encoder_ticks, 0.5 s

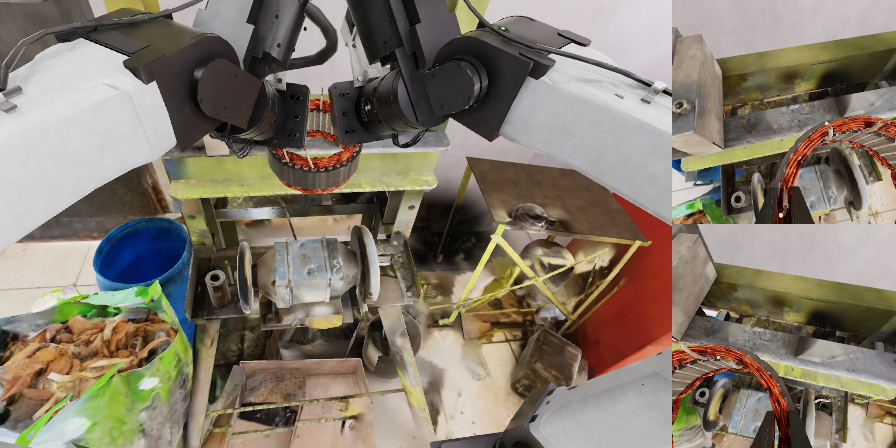R joints 35 85 86 -43 19 14, 372 -61 1102, 77 14 -62, 20 -98 2, 11. L joints -37 86 88 -43 -20 -15, 370 44 1102, 77 -15 -62, -21 -98 -2, 10. Camera -45 36 1374, 65 -14 -75, -13 -99 7
2442,3010,3032,1561,2262,2207,11,1627,3030,3049,1559,1815,1873,10

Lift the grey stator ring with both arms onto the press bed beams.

2350,3146,3254,1573,2195,2151,0,1704,3187,3299,1559,1873,1924,0
